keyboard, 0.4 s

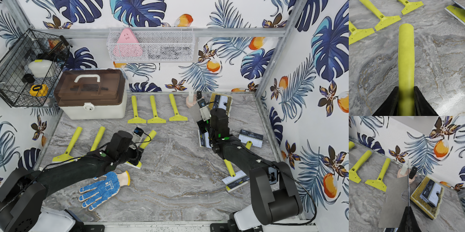R 137 699 576, -16 37 92, 89 -34 29, 1. L -151 794 444, 37 71 60, 85 0 -52, 23. Camera 883, 0 78 63, 100 0 0

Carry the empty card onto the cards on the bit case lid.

R> d20 w26 k1 e7 j2 x1 L> a40 f16 w15 q6 x23
